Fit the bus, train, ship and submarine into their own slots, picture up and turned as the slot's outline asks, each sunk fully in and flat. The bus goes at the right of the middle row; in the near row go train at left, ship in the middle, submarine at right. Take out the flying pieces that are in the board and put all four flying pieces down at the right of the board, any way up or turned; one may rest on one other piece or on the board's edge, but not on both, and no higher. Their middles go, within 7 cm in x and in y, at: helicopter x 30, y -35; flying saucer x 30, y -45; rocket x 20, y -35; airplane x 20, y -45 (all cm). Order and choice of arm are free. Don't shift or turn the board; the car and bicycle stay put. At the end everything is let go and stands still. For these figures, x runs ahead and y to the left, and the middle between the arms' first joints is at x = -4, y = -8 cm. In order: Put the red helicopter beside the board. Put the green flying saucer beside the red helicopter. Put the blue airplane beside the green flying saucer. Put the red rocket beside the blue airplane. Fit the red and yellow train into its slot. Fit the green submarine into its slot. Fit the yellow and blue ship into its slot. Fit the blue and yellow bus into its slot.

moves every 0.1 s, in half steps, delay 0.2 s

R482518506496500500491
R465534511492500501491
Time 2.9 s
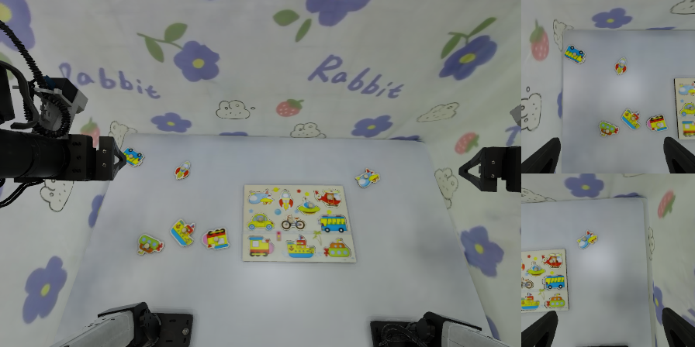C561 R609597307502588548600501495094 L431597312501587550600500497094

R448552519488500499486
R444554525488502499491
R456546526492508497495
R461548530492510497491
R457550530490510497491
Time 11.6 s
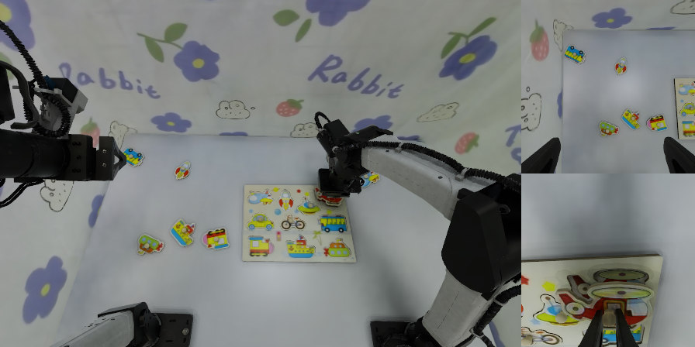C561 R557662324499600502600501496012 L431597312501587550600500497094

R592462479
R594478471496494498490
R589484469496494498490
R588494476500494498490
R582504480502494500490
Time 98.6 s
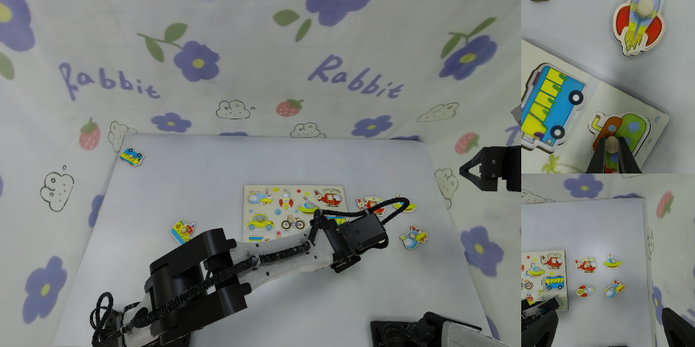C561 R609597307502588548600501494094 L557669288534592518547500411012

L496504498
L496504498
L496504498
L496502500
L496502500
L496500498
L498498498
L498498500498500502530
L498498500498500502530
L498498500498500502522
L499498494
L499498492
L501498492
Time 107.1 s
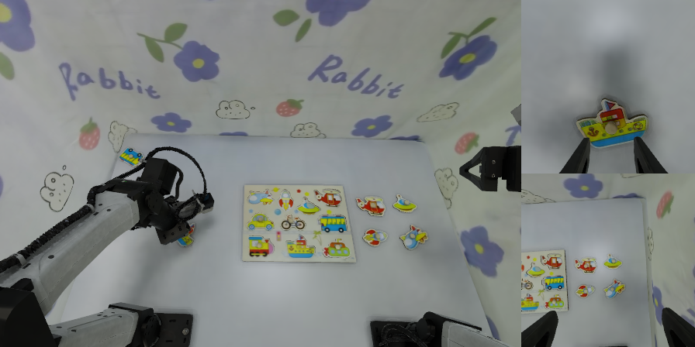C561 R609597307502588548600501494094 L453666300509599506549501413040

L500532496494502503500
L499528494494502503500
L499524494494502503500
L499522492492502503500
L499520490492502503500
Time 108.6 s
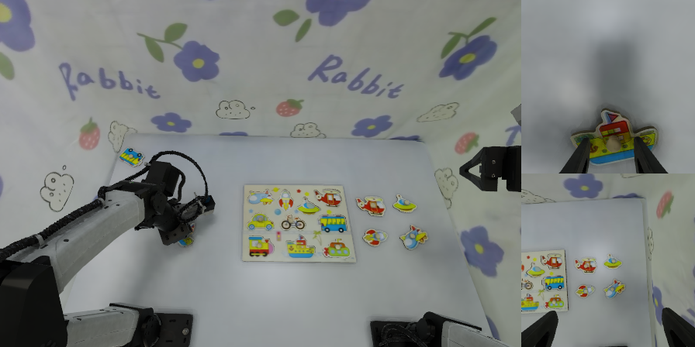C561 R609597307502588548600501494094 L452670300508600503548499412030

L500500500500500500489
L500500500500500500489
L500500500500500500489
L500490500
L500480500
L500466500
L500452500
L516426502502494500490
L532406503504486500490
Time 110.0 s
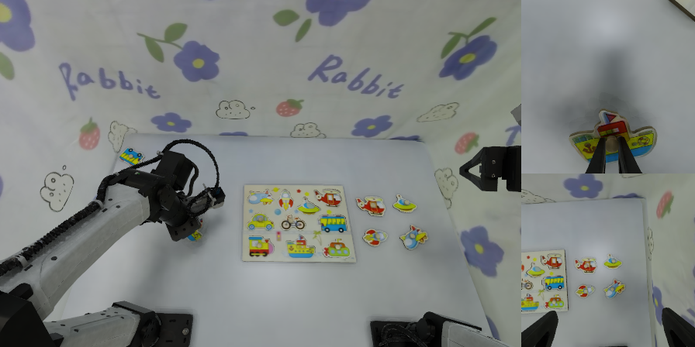C561 R609597307502588548600501494094 L464659299509600503553498415012

L578470495502458504490
L550478501503466506490
L548484501501464506490
L557482503503464506490
L577480503505464506490
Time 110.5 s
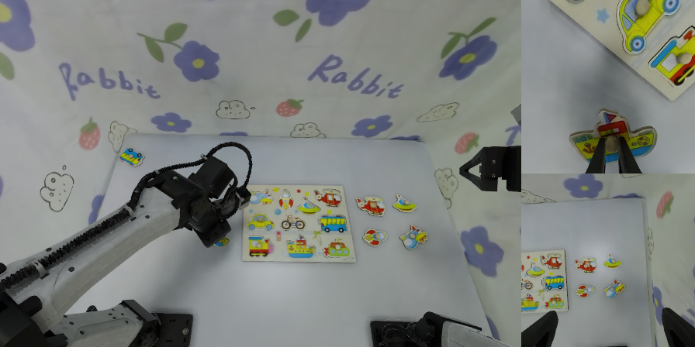C561 R609597307502588548600501494094 L478656295510599503564496423012

L557480503504472504490
L555482505504468504490
L559482506505466506490
L579480505507466505490
L559482504506474503490
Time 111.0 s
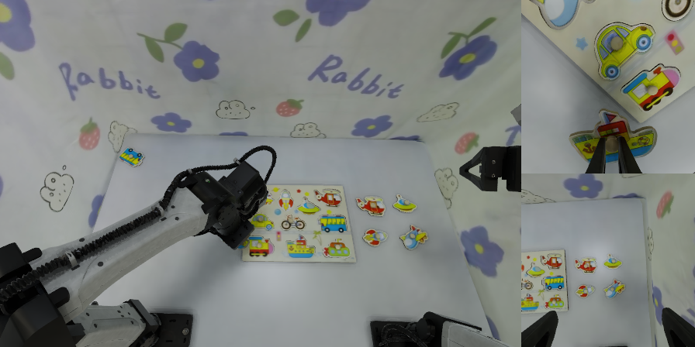C561 R609597307502588548600501494094 L492656294508600503575496434012

L555482503506470503490
L557484505505468506490
L577484505507466505490
L558486502507474505490
L554490501507472505490
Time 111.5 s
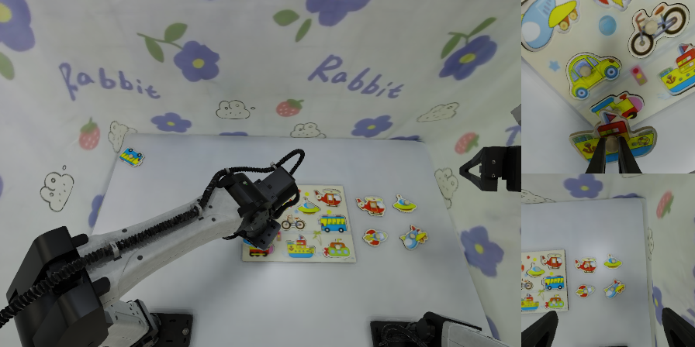C561 R609597307502588548600501494094 L506655292508600504582496443012

L557492503507468505490
L571494503507468505490
L553494503507474505490
L541498504507476505490
L531500507507476507490
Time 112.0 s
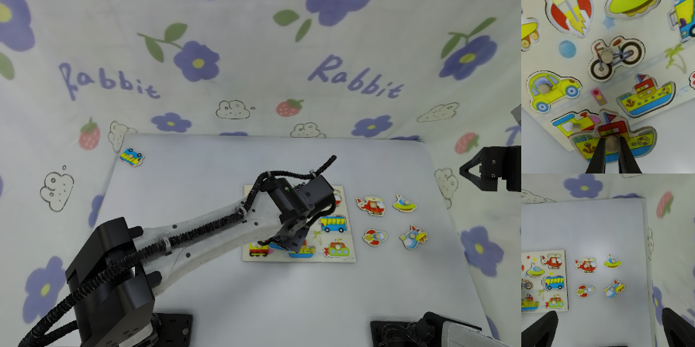C561 R609597307502588548600501494094 L522656290508600504589495454012

L537502507507478505490
L534504503507482505490
L522500504507484505490
L515500509509486505490
L509502509509488505490
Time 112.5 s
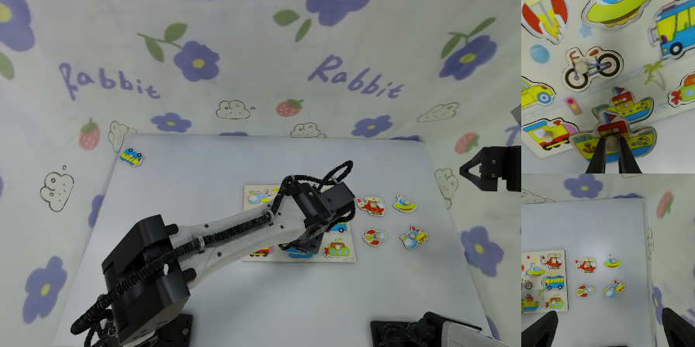C561 R609597307502588548600501494094 L528659289506600504593496463012

L509504509509488505490
L511506511509490505490
L513508511508490503490
L515506513510492503490
L515500515510492501490
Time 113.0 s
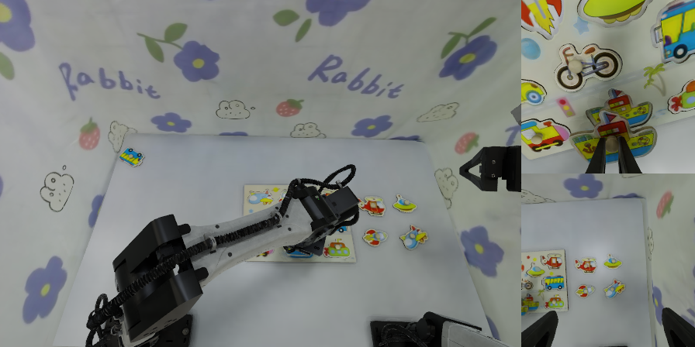C561 R609597307502588548600501494094 L529661288504600503595497467012

L516496517512494499490
L514492517512496499490
L514490517512496499490
L512490517512496499490
L512490517512496499490
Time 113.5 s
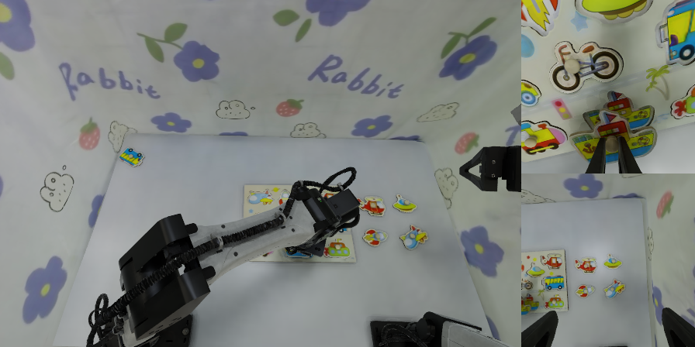C561 R609597307502588548600501494094 L529663288503600503595498469012

L511492515510498499490
L509494511506498499490
L505498506
hold
hold
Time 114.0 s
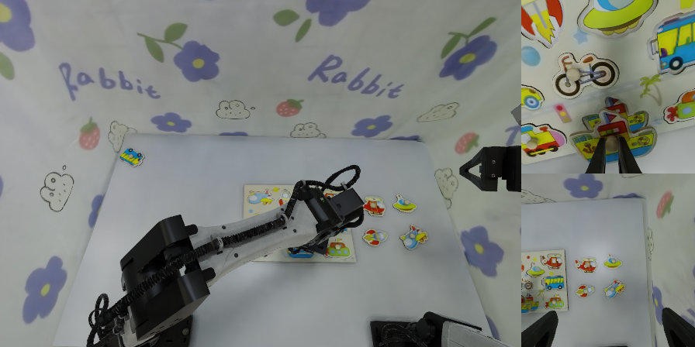C561 R609597307502588548600501494094 L531661290504600508595499470012

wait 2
L499510494
L501520492
L501520492
L499526490
L495528490
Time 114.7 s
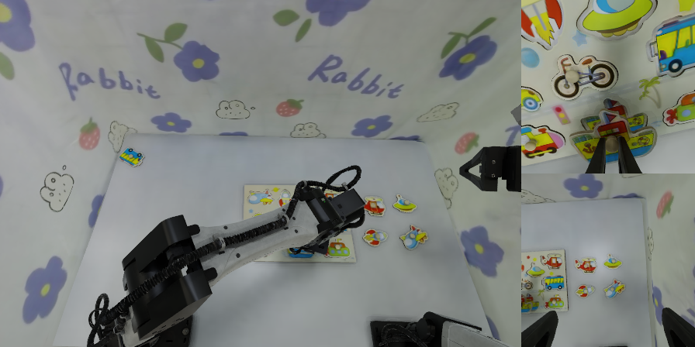C561 R609597307502588548600501494094 L532662290504600509595499470012

L491532489
L489534489
L489534491
L491528493
L491526493
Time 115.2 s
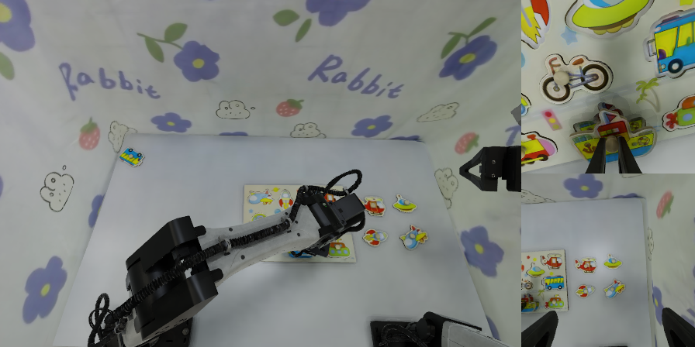C561 R609597307502588548600501494094 L532665289504600509595499470012

L489524493
L487522491
L487520491
L487518491
L487516493
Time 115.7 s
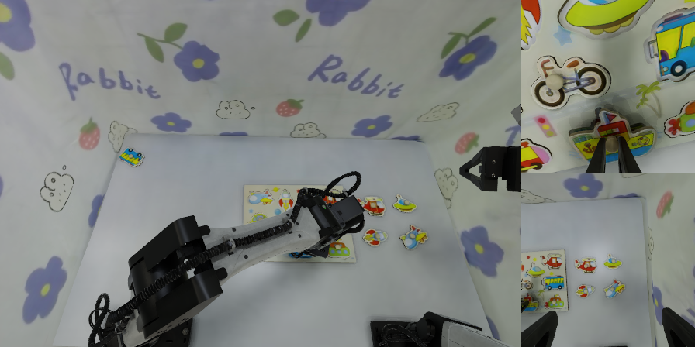C561 R609597307502588548600501494094 L533666290505599509595498470012

L487516493
L485516491
L487514493
L491508495
hold
hold
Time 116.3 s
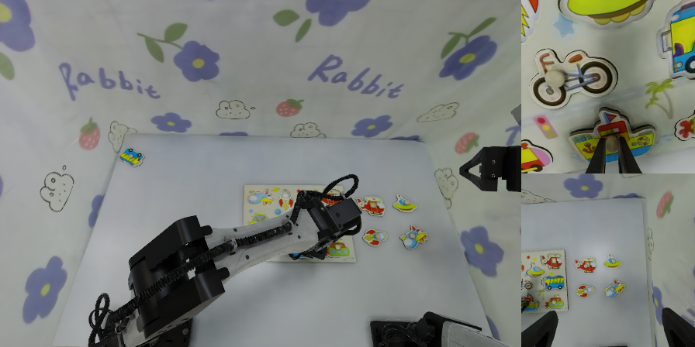C561 R609597307502588548600501494094 L532668289503600508596499470012

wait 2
L500502500
L500506500
L500508500
L500512500
L500508500
L500506500
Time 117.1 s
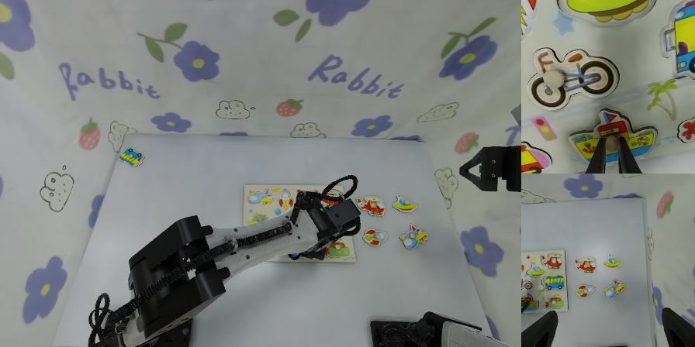C561 R609597307502588548600501494094 L531669289503600508596499470012

L500504500
L500504500
L500506498
L500506498
L500504498
L500504498
L498504498
L498504498
L500504498
L498504498
L498504500
L500500500
L500498500
L502498500500500500530
L502498500500500500530
L502496500500500500523
L494496503
